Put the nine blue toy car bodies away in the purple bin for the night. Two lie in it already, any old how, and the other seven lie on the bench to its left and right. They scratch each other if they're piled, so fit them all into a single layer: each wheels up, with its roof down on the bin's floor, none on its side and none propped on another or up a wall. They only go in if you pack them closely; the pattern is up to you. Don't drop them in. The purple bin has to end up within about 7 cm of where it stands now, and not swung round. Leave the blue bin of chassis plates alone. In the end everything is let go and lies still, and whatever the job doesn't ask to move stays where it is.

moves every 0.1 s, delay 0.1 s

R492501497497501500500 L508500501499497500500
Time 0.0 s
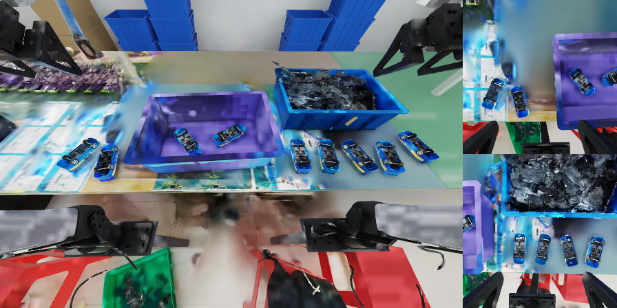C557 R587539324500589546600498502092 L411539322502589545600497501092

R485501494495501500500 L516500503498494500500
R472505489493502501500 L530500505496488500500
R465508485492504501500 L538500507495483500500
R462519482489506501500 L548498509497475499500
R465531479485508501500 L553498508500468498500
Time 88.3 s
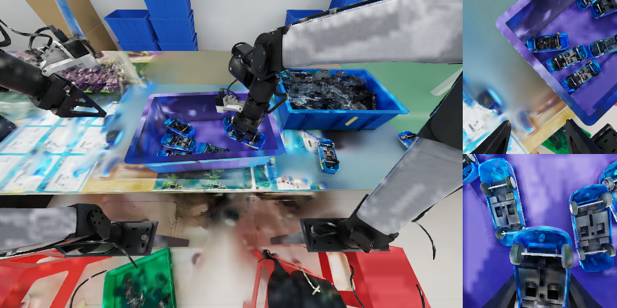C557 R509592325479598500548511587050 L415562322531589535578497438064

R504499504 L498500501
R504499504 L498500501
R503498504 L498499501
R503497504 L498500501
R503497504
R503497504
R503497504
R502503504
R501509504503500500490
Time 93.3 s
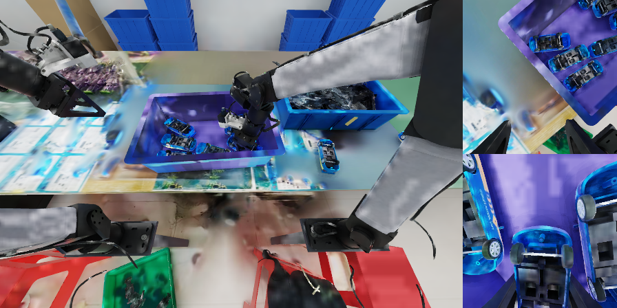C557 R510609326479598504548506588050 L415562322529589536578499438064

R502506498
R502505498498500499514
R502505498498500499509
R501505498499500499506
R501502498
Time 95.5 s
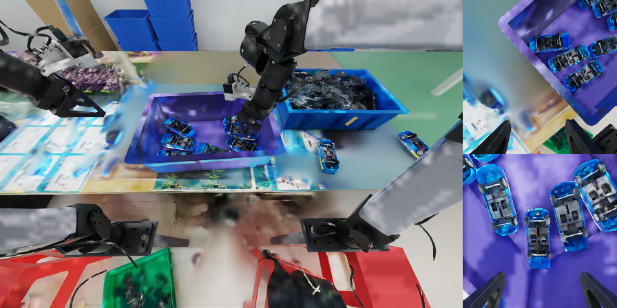C557 R518581328479597507553505584087 L415562322529589536578499438064

R584470488502512504500
R584485485501511504500
R580493485501509505500
R575492487503508507500
R572490489505507507500
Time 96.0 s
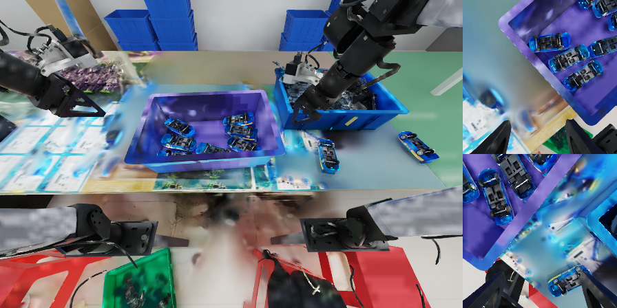C557 R555573328481597516572503569087 L415562322529589536578499438064

R570490489506507507500
R569490489507506507500
R568491490507505507500
R567491491508505507500
R565491493508505507500
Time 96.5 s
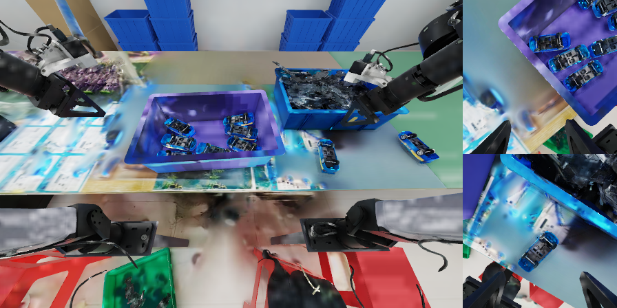C557 R591572325482595526586502552087 L415562322529589536578499438064

R566491498508505507500
R568488503510505506500
R569486504511506505500
R569486503511507505500
R569486503511507504500
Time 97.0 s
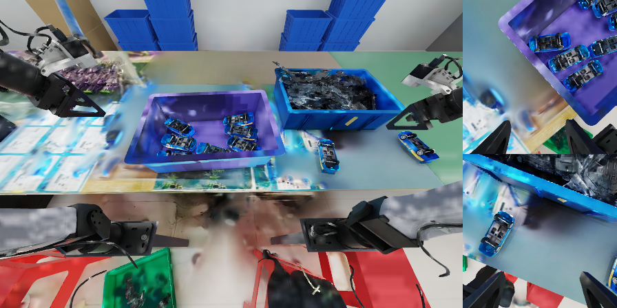C557 R624574323485593535593502536087 L415562322529589536578499438064

R569487504511508504500
R569488504511509504500
R569489504511509504500
R564499504511509504500
R558508503511509505500
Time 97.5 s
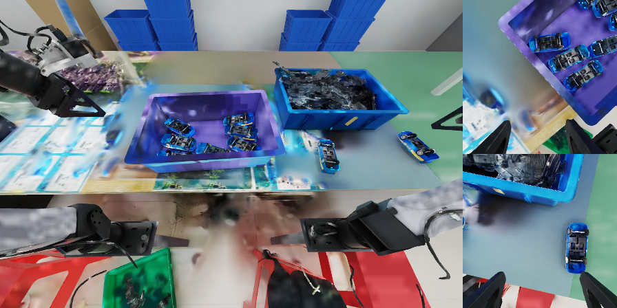C557 R658574323492589544598499520087 L415562322529589536578499438064

R543522504510507505500
R537530506509506503500
R525533508509504501500
R518535510509503500500
R510532509508502501500
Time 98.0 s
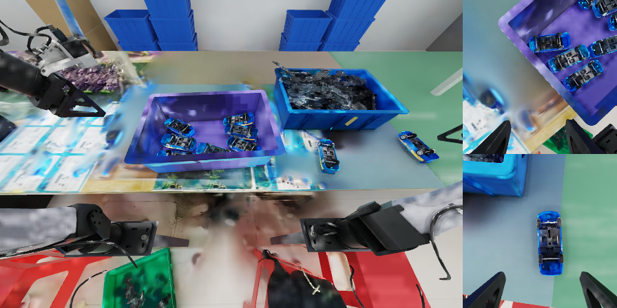C557 R675587321494587548599501511087 L415562322529589536578499438064

R507527508507501502500
R506513508507501501500
R504503507507501501500
R502497506507501502500
R500496505506501503500
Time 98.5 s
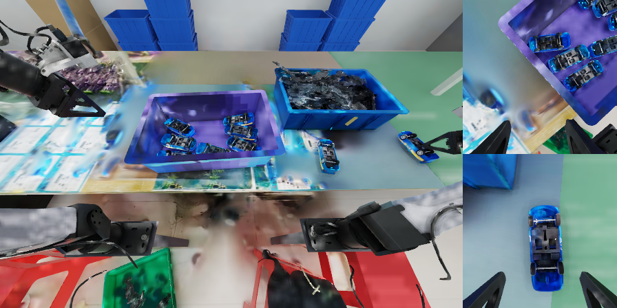C557 R677597322495587549599500511087 L415562322529589536578499438064

R498496505506501503500
R498497504505501503500
R498497504505501504500
R498496504505501504500
R498496504505501504500
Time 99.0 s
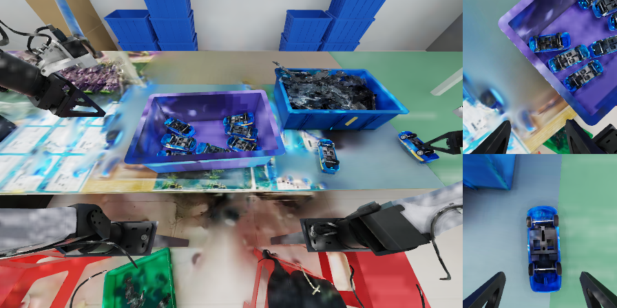C557 R677597322496587550599499511087 L415562322529589536578499438064

R498496504505501504500
R498495505505501504500
R498496505505501504500
R498495505506501503500
R499495505506501503500
R498496505505501504500
R497496504505501504500
R497496504505501504500
R498495504505501504500
R497496504505501504500
R498496504505501504500
R498496504505501504500
R498495504505501504500
R498495504505501504500
R498495505505501503500
R499495505506501503500
R501500509506500503500
R503506512506498502500
R504513515506497502500
R504515518506496502500
R504509517506496501500
R504504516507496500500
R502500515507497499500
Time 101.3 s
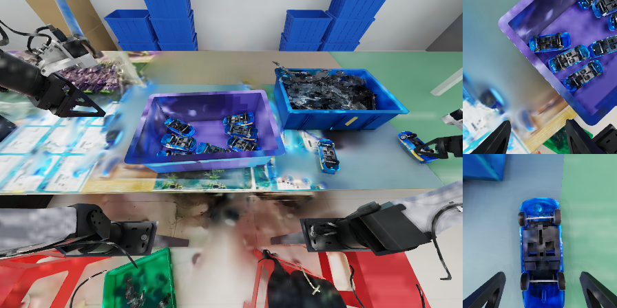C557 R678606323493587549599502511087 L415562322529589536578499438064

R501499515507497499500
R499501514507497500500
R496502513506497501500
R493506511505497503500
R491508510505497504500
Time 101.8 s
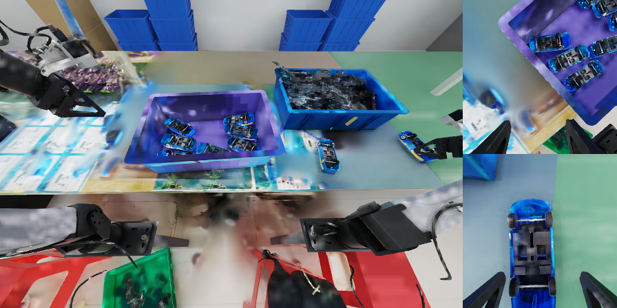C557 R681607324496586550599498511087 L415562322529589536578499438064

R489509509505497505500
R489507509505497505500
R491503510505497504500
R492500510505497503500
R492500510505497503500
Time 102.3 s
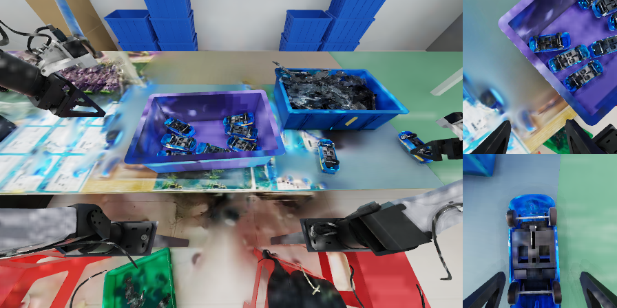C557 R680609324495586550599500511087 L415562322529589536578499438064

R492500510505497503500
R492499510505497503500
R492499510505497504500
R492499510505497504500
R492499510505497504500
R493498510505497503500
R493498511505497503500
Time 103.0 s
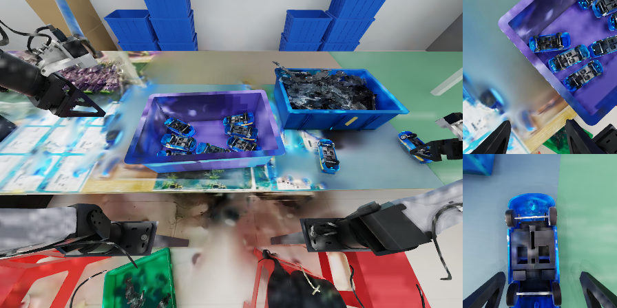C557 R680610324494586550599500512087 L415562322529589536578499438064

R494497510505498502500
R494497509504498502500
R494497509504498502500
R494497508504498502500
R494497508504498502500
R494497508503498502500
R494497508503498502500
R494497508503498502500
R495497508504498502500
R495497508504498502500
R495497508503498502500
R495497508503498502500
R495497508503498502500
R495497507503498502500
R495497507503498502500
R495498508503498502500
R495497508503498502500
R495497508503498502500
R495497507503498502500
R495497508503498502500
R495497508503498502500
R495497508503498502500
R495497507503498502500
R495497508503498502500
R496498507503498501500
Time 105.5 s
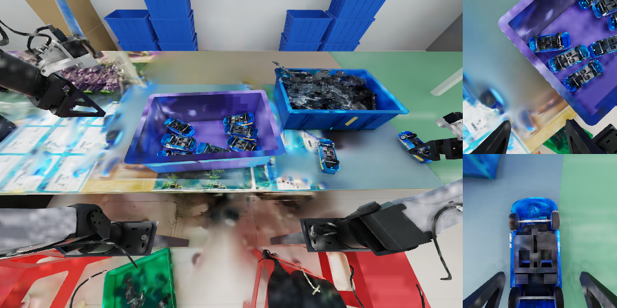C557 R679610325493585552599500513087 L415562322529589536578499438064

R496497506503499501500
R497497505503499501500
R497497505503499501500
R497497505502499501500
R497498505
R497498505
R497498505
R497498505
R497498505
R497497505
R498498504
R499498503
R499498502
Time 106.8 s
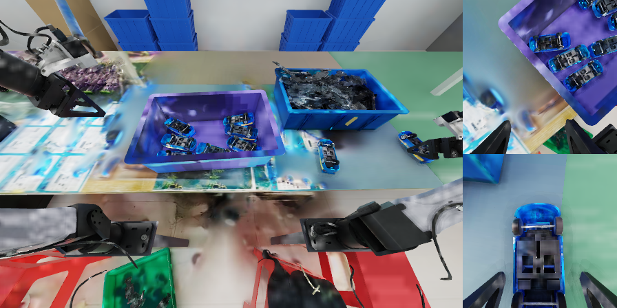C557 R678609326492585552599501514087 L415562322529589536578499438064

R499498501
R499498501
R499498501
R500498501
R499498501
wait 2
R500499501501500501460
R500499501501500501460
R500499500501500501467
R500499500501500500486
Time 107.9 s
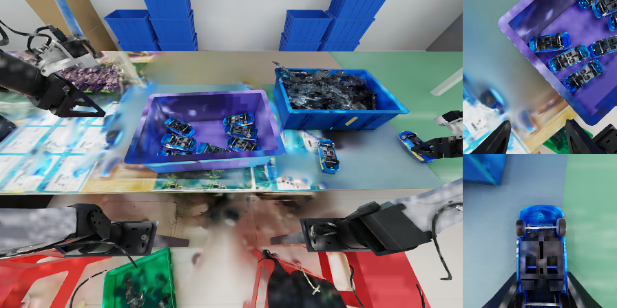C557 R678609326492584553599501514050 L415562322529589536578499438064

R500499500501500500486
R500499500501500500486
R500490500
R500481500
R500466500
R501451500
R502431501
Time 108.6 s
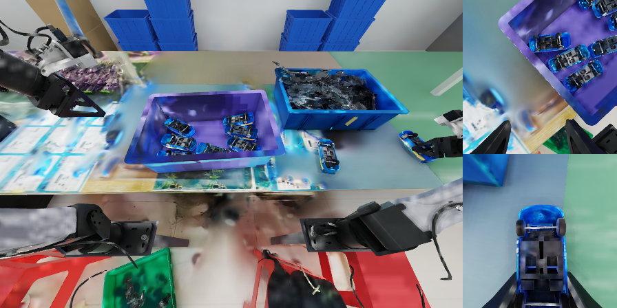C557 R678607326491584553599502514050 L415562322529589536578499438064

R499418500
R495405498502500498490
R489399496503500497490
R465407497502496499490
R445417499501493501490
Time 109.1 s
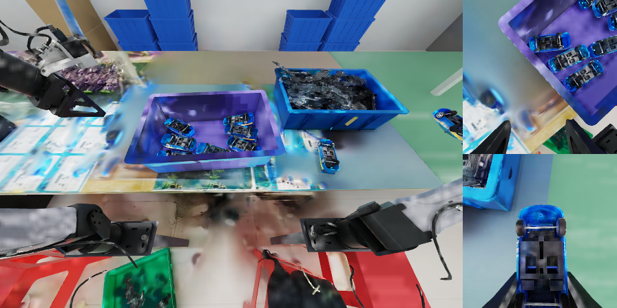C557 R682580328496583556599495514050 L415562322529589536578499438064

R420441502498488504490
R408455507497484504490
R402470506498483503490
R405480505499483501490
R410485505501484498490
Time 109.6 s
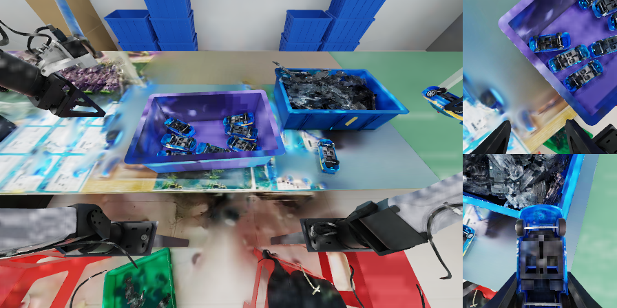C557 R652565332481584550595503531050 L415562322529589536578499438064

R418484508504484495490
R421483511505485493490
R422484511505486494490
R422486511505487494490
R424488510504488495490
